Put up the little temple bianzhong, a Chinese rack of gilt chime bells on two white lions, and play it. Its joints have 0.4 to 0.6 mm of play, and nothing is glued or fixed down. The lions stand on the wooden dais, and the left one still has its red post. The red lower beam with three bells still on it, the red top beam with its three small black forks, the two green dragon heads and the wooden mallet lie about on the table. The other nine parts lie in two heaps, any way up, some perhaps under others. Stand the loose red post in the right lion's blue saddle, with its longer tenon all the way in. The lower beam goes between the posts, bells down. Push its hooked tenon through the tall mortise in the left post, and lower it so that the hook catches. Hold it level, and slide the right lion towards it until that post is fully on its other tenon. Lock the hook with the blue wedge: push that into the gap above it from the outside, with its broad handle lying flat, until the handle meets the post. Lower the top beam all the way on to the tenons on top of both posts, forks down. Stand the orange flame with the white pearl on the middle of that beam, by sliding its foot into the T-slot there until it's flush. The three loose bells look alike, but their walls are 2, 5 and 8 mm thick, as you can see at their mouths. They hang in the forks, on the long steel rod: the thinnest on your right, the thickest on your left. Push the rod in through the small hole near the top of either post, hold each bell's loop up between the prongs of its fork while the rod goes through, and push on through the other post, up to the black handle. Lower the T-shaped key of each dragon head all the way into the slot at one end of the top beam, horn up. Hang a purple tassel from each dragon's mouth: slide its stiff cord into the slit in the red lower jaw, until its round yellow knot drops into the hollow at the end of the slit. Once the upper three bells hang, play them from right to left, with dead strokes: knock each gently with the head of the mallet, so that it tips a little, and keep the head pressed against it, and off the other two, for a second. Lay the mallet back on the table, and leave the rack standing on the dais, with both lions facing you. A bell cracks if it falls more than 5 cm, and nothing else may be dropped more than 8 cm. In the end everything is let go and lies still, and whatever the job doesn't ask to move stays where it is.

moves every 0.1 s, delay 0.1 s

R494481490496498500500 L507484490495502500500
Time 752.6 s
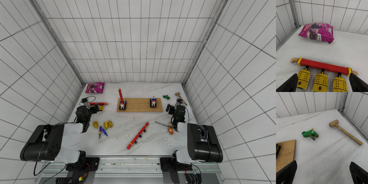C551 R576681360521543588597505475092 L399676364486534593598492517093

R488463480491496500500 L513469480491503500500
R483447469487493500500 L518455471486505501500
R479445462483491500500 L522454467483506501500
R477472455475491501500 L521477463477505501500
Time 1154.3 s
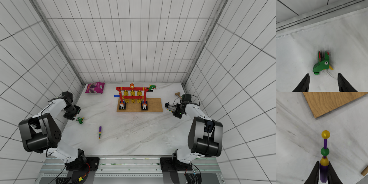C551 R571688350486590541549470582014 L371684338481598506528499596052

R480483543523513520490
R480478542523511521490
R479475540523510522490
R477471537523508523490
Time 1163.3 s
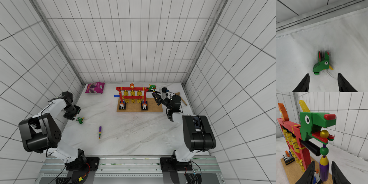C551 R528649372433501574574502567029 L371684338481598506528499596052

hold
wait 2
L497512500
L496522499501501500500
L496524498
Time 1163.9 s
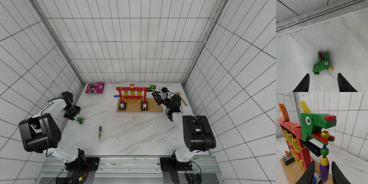C551 R528649372433501574574502567029 L371685338480598507528499596052

L495525499
L494522502
L495518503
L496517502
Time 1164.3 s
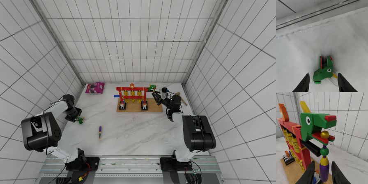C551 R528649372433501574574502567029 L370692337480598507528499596052

L497515502
L497515501
L498513499
L499512498
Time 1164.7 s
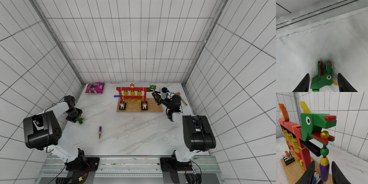C551 R528649372433501574574502567029 L369695338480598507528499596052

L499512498
L498514498
L498513498
L499510498
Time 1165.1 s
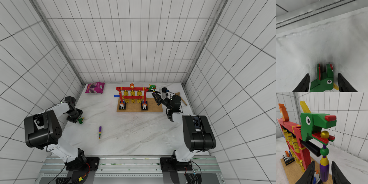C551 R528649372433501574574502567029 L369697338480598507528498596052

L500507498
L500506498
L500506497
L500506496
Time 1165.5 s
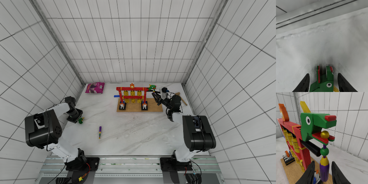C551 R528649372433501574574502567029 L368698338480598508528498596052

L501505497
L501503498
hold
hold
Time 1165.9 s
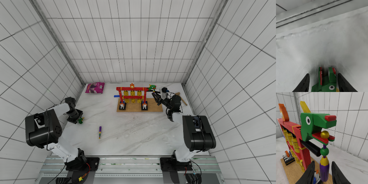C551 R528649372433501574574502567029 L369699337481598507528499596052

hold
hold
L500501500500500500463
L500500499500500500463
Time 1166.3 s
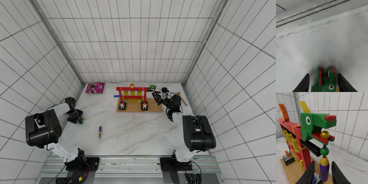C551 R528649372433501574574502567029 L369699337481598507529499596035

L500500500500500500480
L500500499500500500487
L500500499500500500487
L500500499500500500487
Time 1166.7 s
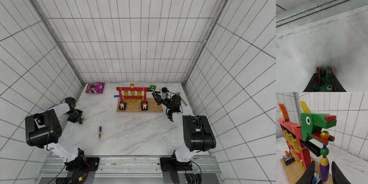C551 R528649372433501574574502567029 L369699337481598507529499596028

L500491499
L500482499
L500469500
L499456501
L498458504
L499468504503500502490
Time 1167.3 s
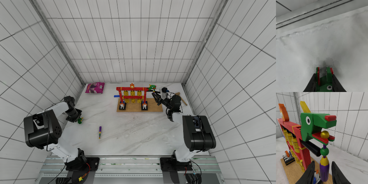C551 R528649372433501574574502567029 L368691338481598507528499596028

L500482500
L501488499
L500488502
L499488503
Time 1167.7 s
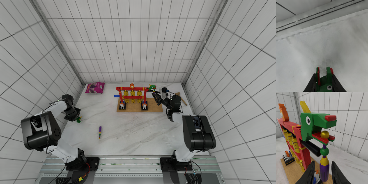C551 R528649372433501574574502567030 L369691336482598505528500596028

L499488505
L498489505503500501490
L499493504
L500498501
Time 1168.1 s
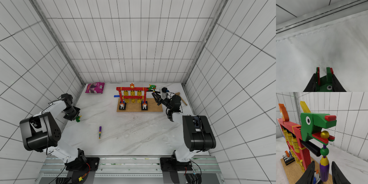C551 R528649372433501574574502567030 L368687338481598508528498596028

hold
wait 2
R509500491 L506497514505502504490
R517500483 L512493527510503509490
R518497482 L512492529511503510490
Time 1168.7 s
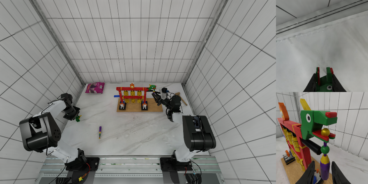C551 R529652370433503574574504567030 L370687340479597510530497595028

R522489479503500499500 L513489534515502511490
R520486476504499499500 L511488534517500512490
R517489477503499499500 L508490529515499510490
R517493472 L510487529516499510490
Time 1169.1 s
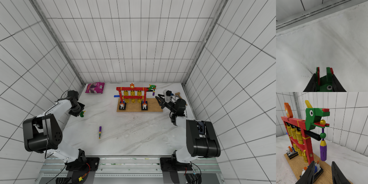C551 R536650363434502575575503566030 L376683349471593524537487592028

R518496467 L512485530518498509490
R520497462501499498500 L514484529518498509490
R518497460501499498500 L517481530520498508490
R515499458501498497500 L518479530521498507490
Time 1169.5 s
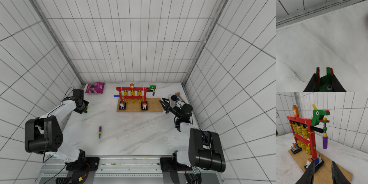C551 R543649351435502576576502565030 L383678359466585540540475588028

R513504458500498498500 L517479528521498506490
R510508458499498498500 L519476527521498505490
R507511457 L521475526522497504490
R505512458499497499500 L522474524522497503490
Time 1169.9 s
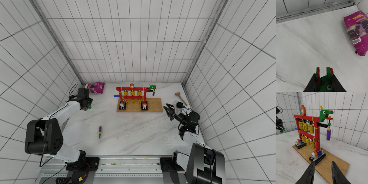C551 R547651337436503577577500564030 L392672366464575555543461582028

R502509471499497500500 L524472522523497502490
R499505485499497500500 L525470521524497501490
R498502495499497500500 L523471518523497500490
R500501498 L525469516524497498490
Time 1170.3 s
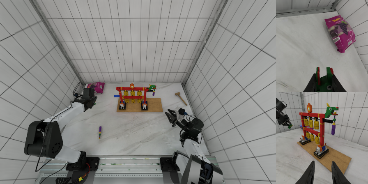C551 R547653332435503576576501565030 L400666370464565567545449574028

L526468515524497497490
L525469513523497497490
L527467511523498495490
L528466508524498494490
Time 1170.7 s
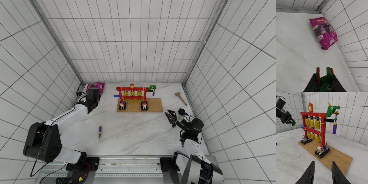C551 R547653332434503575575501566030 L410659373467553578544436563028

L525468505522498494490
L526466503523498492490
R500498500 L527465501523498490490
R500498500 L524468500521498491490
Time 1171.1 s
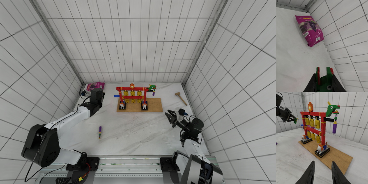C551 R547654332434504575575501566030 L421650374472539588540422548028

R500498500 L525467498522498489490
L526466495522498487490
L522470494520498488490
L523467491521499486490
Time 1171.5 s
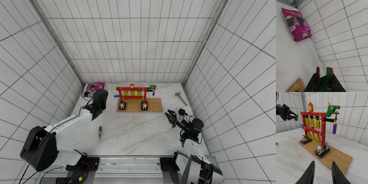C551 R547653332434503575575501566030 L430643372476528593534413536028

L523465489522499485490
L519471490519499486490
L519470488518499485490
L516472487517499484490
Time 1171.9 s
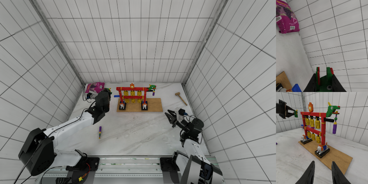C551 R547653331434503575575501566030 L438634369480515597523405520028

L516474486516499485490
L510479489513499488490
L507483491511499489490
L505486491510499489490
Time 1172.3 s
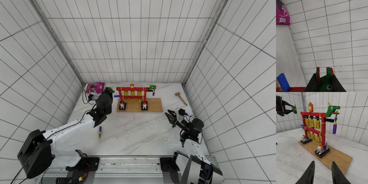C551 R547653331434503575575501566030 L443629366481508598514402510028

L507487490509500490490
L506488491509500490490
L505489492508500491490
L504490493507500492490
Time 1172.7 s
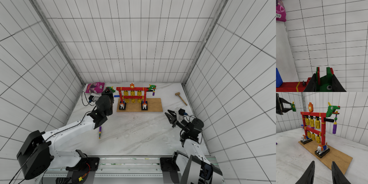C551 R547653331434503575575501566030 L445627363482504598508401506028

L504491493507501492490
L505491493507501492490
L504493494506501493490
L503495496505500495490
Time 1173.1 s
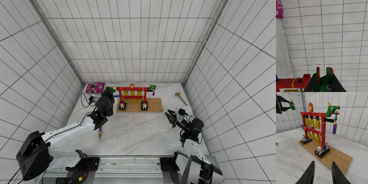C551 R547653332434503575575501566030 L446624362483501599504400502028

L501496497504500496490
L500497498504500496490
L500498498503500497490
L501498498503500497490
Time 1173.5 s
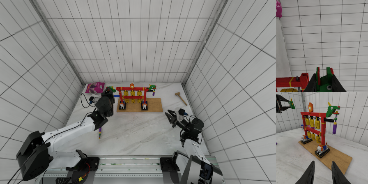C551 R547653332434503575575501566030 L446624362483500598503400501028

L501499498502501497490
L501498499502501498490
hold
hold
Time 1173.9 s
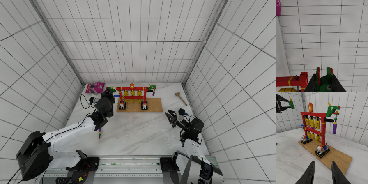C551 R547653332434503575575501566030 L446624361483498598500400498028

hold
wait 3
L498500507499499501490
L497499515499498501490
L497498521
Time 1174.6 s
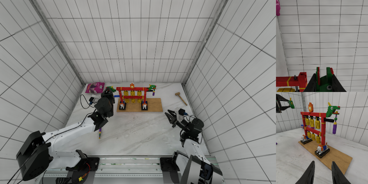C551 R547653332434503575575501566030 L446623362482498598500400498028

L500497526499498502490
L502498527498499502490
L503499526497499503490
L503500520497500503490
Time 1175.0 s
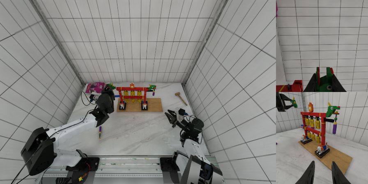C551 R547653332434503575575501566030 L445622368480498598500400498028

L503503519497500502490
L503506518497500502490
L502506518497500502490
L502508514498500502490
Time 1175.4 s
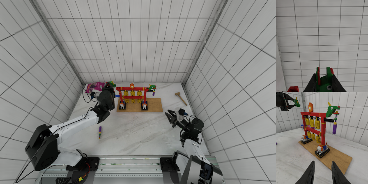C551 R547653332434503575575501566030 L445622372479499598501400499028

L502509510
L502509508
L502510507
L502512507
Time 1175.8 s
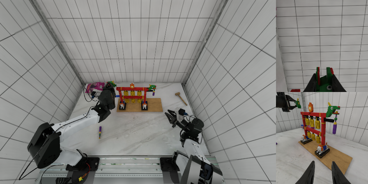C551 R547653332434503575575501566030 L446622373479499598501400499028

L501514507
L501514506
L501512506
L501510506
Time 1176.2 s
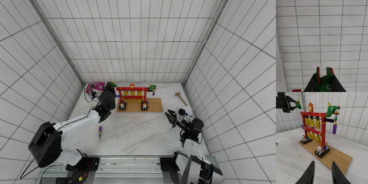C551 R547653332434503575575501566030 L446624373479498598501400499028

L501509506
L501510506
L501509505
L500505503
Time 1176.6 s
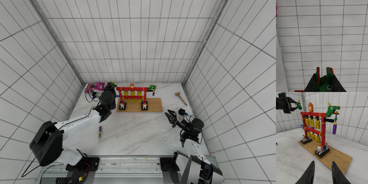C551 R547653332434503575575501566030 L446626374479500598502400500028

hold
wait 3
L500501500
L500502500
L500504500
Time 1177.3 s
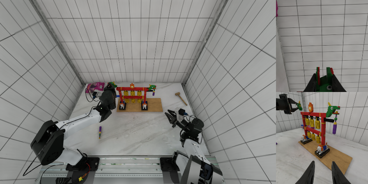C551 R547653332434503575575501566030 L446626374479499598502400500028

L500506500
L501507499
L503506499
L503504499
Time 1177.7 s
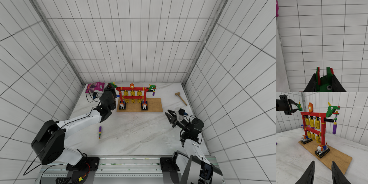C551 R547653332434503575575501566030 L446627374479500598502400500028

L502504499
L501504498
L501504498
L502504499
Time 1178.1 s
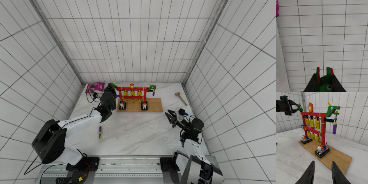C551 R547653332434503575575501566030 L446628374479499598502400500028

L502504499
L501504499
L501504498
L501504498
